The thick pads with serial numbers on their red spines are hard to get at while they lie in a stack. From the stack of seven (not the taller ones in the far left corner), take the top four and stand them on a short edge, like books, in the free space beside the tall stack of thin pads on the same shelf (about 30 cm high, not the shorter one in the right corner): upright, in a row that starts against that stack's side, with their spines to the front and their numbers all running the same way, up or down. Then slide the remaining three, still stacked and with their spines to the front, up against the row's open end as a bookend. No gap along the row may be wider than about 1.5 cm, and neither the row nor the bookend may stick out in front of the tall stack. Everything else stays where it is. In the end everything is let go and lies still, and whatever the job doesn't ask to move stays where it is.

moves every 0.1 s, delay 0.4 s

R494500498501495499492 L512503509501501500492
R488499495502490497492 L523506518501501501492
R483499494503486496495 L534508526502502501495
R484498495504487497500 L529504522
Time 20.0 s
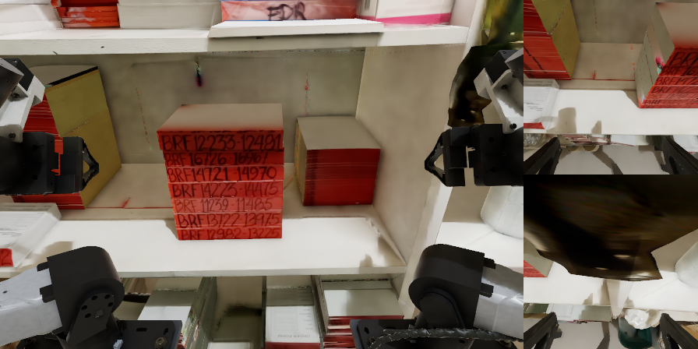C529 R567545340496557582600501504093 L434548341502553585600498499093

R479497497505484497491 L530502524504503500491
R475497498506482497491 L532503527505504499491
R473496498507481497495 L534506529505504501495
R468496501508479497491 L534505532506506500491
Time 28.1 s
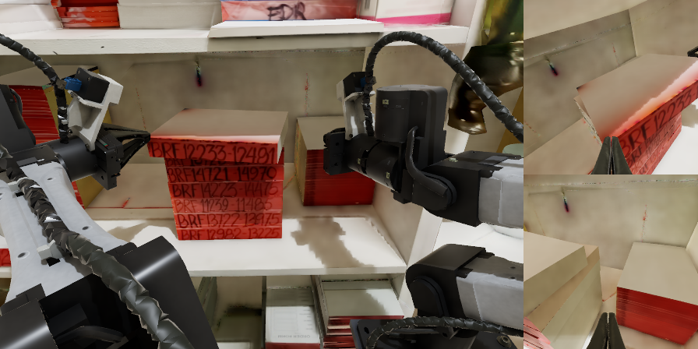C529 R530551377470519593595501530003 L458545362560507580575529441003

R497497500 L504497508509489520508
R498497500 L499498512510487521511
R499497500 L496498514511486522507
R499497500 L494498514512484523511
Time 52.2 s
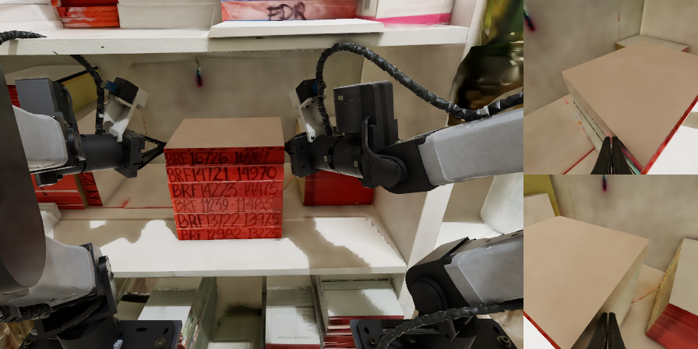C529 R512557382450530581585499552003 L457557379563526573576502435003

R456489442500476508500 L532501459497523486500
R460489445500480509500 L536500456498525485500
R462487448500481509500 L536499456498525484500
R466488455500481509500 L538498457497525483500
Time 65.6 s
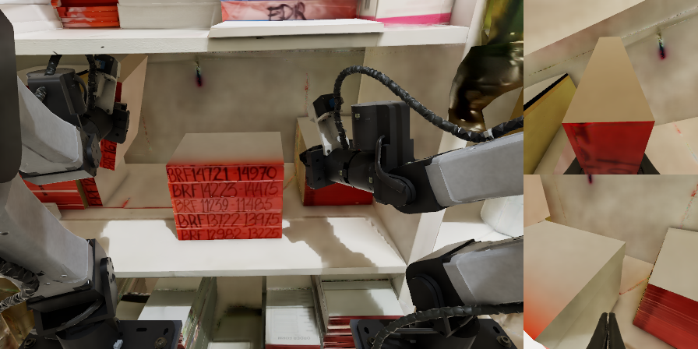C529 R518563382453530583587499550003 L426544404496501600594534503033

L475496509507499495490
L476495510508500498490
L477493510508500501490
L481491507508500504490
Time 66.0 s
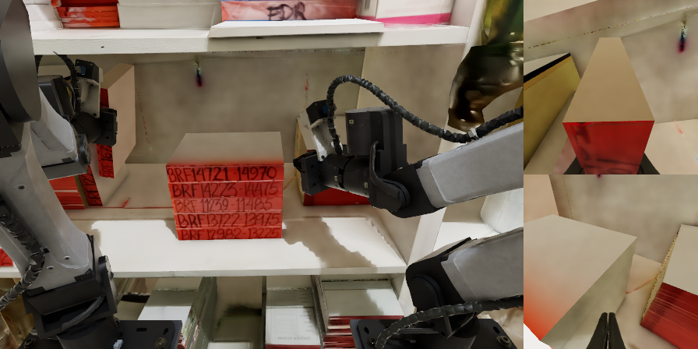C529 R516565382450530581585499553003 L418549408496506600598521503033

L482489504508499506490
L484489501509498507490
L485491499509497508490
L486498498507496508490
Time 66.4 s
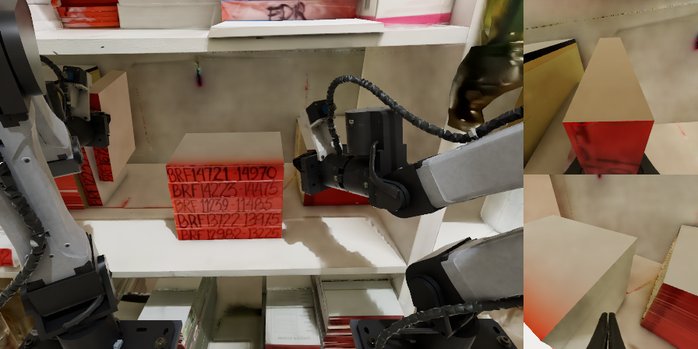C529 R516565381450529581585499553003 L413553413498508600599512501033

L486505497505495506490
L487519494499494503490
L487530492495493500490
L487537490492492498490
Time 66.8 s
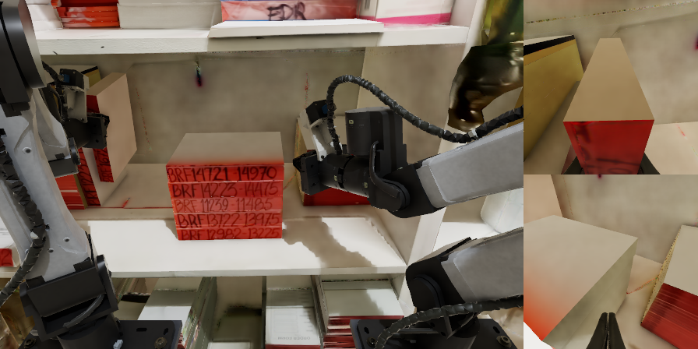C529 R516565381450529581585499553003 L412554414502507600599512498033

L487539489491491497490
L488543487489491496490
L489543486488491496490
L490542486489492496490
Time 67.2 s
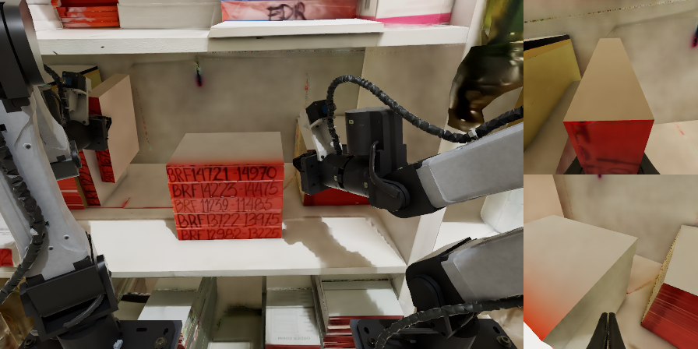C529 R516565381450529581585499553003 L412555415503507600599512496033

L492539486490493497490
L493536487491494497490
L495533487492495498490
L496531487493496498490
